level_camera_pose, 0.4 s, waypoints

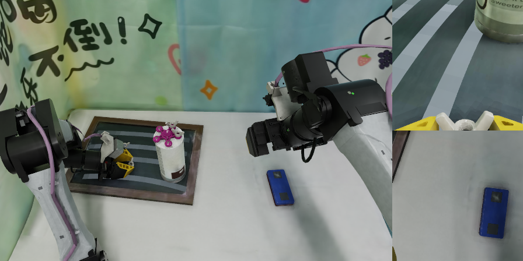R 172 465 370, -10 89 45, 97 0 23, 90. L -213 706 474, 88 44 19, 21 0 -98, 34. Camera 726, -1 76 65, 100 1 0
R543616342490589545597500523090 L447677369588544519521500402034

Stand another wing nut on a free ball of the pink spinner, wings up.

L448675369589543519521500402030
